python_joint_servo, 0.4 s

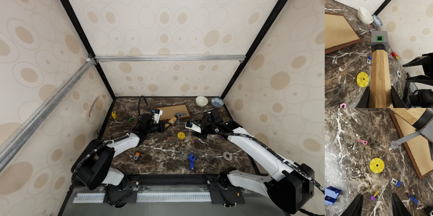R joints 23 72 56 -45 -16 -51, 262 -139 169, 32 46 -83, 94 -27 21, 40. L joints -30 87 39 26 34 -36, 313 20 174, 39 -87 -31, -50 -48 72, 28. Camera -55 64 799, 63 -1 -77, -1 -100 0
right.servo_j([0.402, 1.250, 0.986, -0.788, -0.288, -0.886])
right.gripper.move(0.040)
left.servo_j([-0.520, 1.520, 0.680, 0.452, 0.588, -0.628])
left.gripper.move(0.028)

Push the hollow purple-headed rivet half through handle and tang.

right.servo_j([0.355, 1.190, 0.864, -0.804, -0.063, -0.527])
left.servo_j([-0.517, 1.524, 0.683, 0.438, 0.599, -0.629])
left.gripper.move(0.000)
